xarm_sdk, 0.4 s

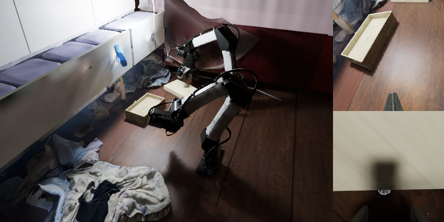R 317 -354 66, 2 0 -100, 91 -41 1, 50. L 246 197 122, 49 -72 -48, -86 -32 -40, 0. Camera -162 1102 851, 34 -76 -56, -91 -40 0
right.set_servo_cartesian([317.0, -353.5, 66.4, 179.3, -0.6, 66.0])
right.set_gripper_position(455)
left.set_servo_cartesian([245.8, 197.2, 122.3, -140.2, -51.0, -102.7])
left.set_gripper_position(0)

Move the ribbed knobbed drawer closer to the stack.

right.set_servo_cartesian([307.2, -358.3, 63.2, 180.5, 0.5, 66.7])
right.set_gripper_position(456)
left.set_servo_cartesian([245.8, 197.3, 122.0, -140.3, -51.1, -102.7])
